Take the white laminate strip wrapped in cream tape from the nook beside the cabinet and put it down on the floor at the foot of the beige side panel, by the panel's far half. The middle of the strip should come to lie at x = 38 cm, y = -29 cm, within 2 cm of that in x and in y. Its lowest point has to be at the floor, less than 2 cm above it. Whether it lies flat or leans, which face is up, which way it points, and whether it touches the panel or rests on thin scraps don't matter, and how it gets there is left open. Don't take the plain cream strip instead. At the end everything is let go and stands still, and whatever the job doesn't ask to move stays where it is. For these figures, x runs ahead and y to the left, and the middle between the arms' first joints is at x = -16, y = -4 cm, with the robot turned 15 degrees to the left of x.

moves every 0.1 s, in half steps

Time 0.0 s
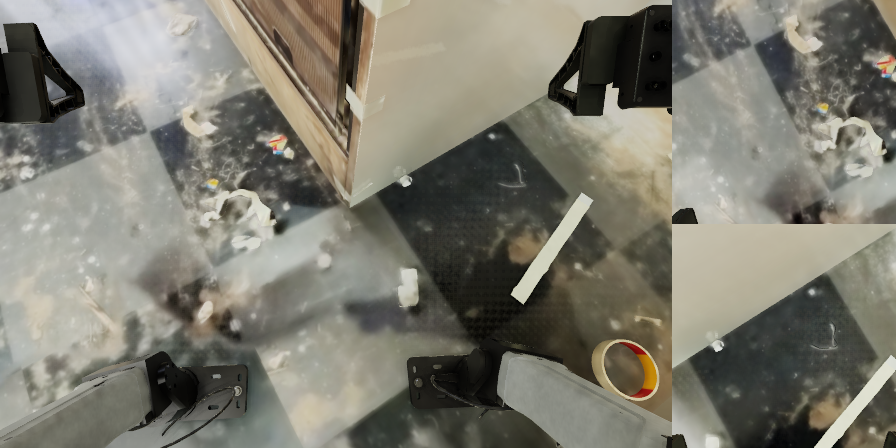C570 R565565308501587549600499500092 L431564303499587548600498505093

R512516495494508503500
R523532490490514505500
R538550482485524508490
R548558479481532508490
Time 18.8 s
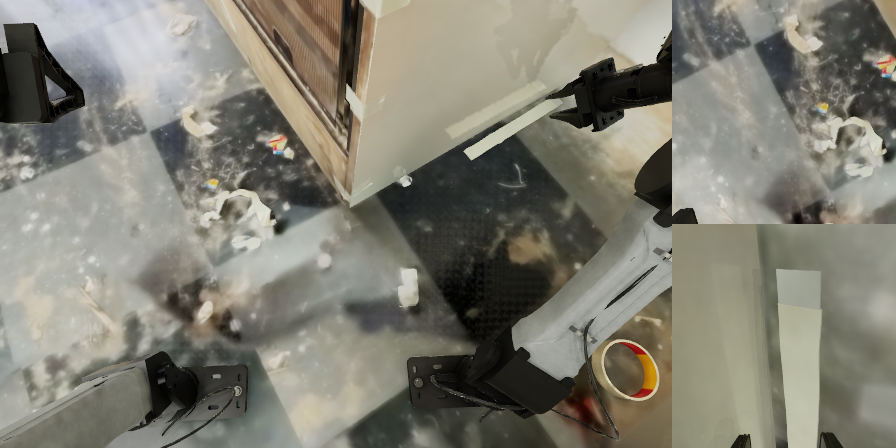C570 R604627356468584543542554427038 L431564303499587548600498505093

R576360478515500492517
R563366469516498494528
R551372469516496494521
R532410483516496494510
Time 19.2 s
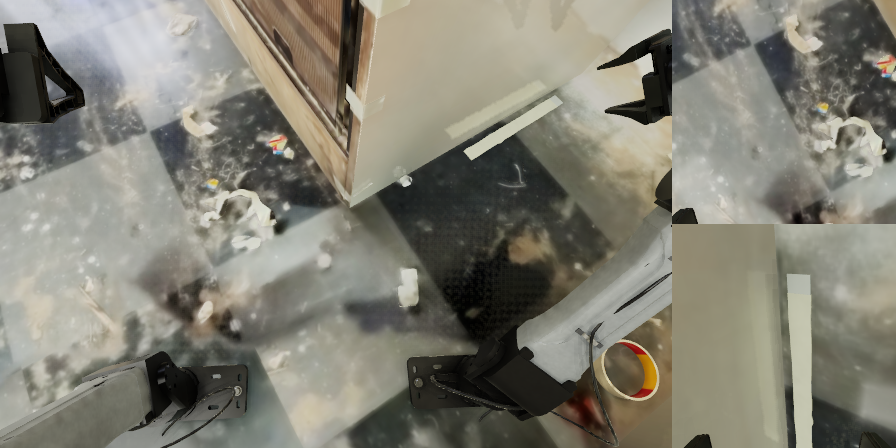C570 R613609350469584545542554427070 L431564303499588548600498505093

R522444500516496494500
R508468503510496497500
R507468505510498497500
R509470505510498497500
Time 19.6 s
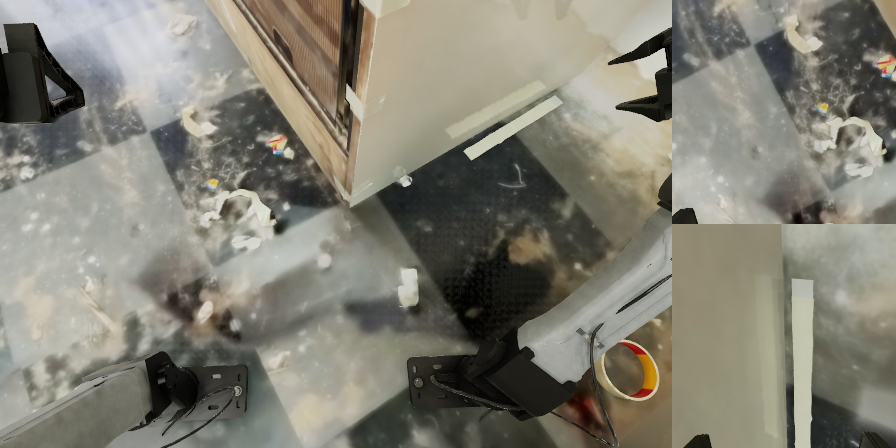C570 R614608350469583545543555429070 L431564303499588548600498505093

R506470503510500497500
R506470503510500497500
R506470503510500497500
R506470503510500499500
R506470503508500499500
R506470503508500499500
R506470503510500497500
R506472503510500497500
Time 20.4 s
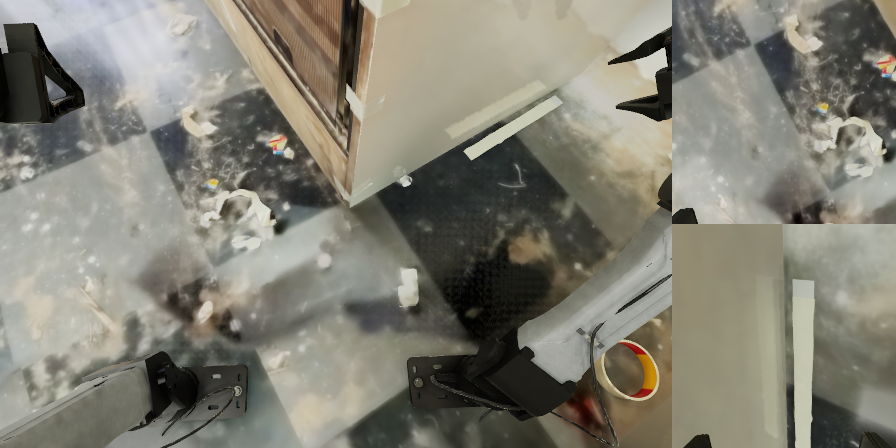C570 R614607350469583546544555429070 L431564303499588548600498505093

R506472503508500497500
R504472502508500499500
R504472502508500499500
R506472501508500499500
R506472501508500499500
R506472501508500499500
R506472501508500499500
R506472501508500499500
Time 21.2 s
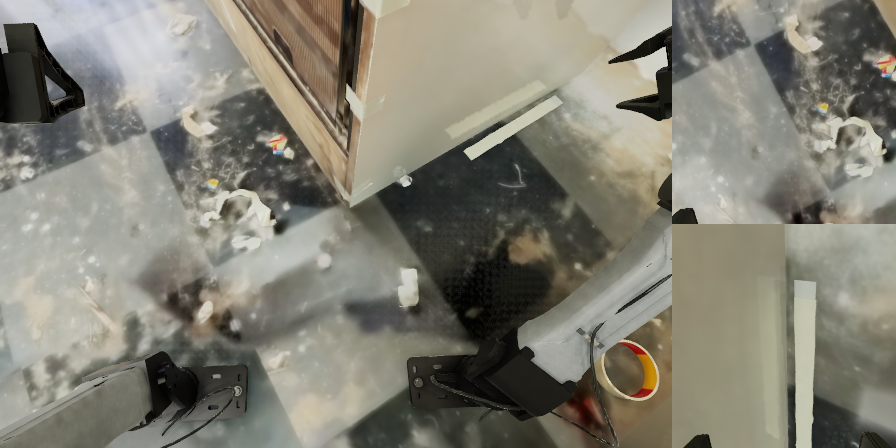C570 R614607350469583546543556429070 L431564303499588548600498505093

R506474501508500497500
R506478501506500497500
R504484500
R502484500
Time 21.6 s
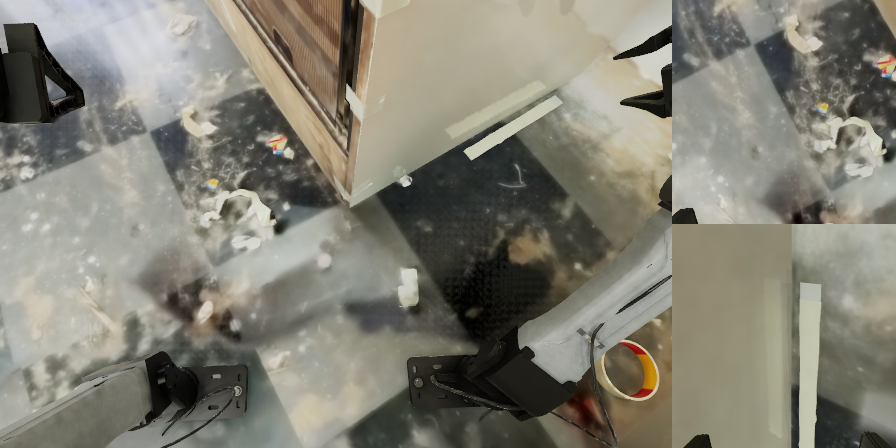C570 R615605350469582548544557430070 L431564303499588548600498505093

R502488500
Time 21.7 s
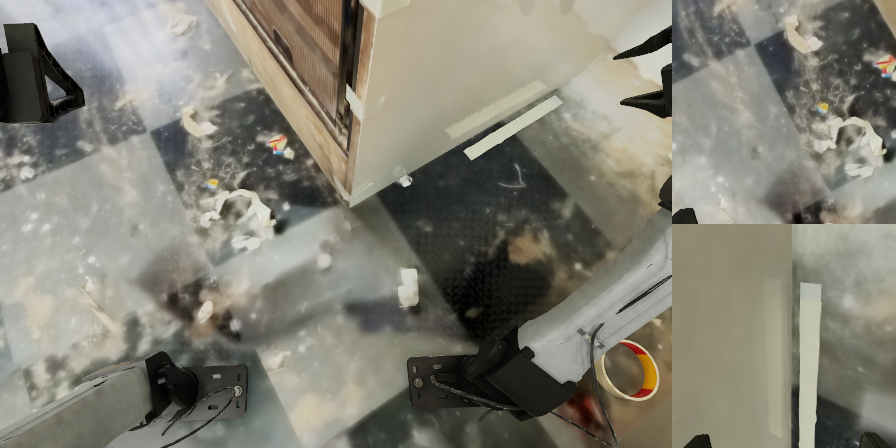C570 R615605351469582548544557430070 L431564303499588548600498505093

done
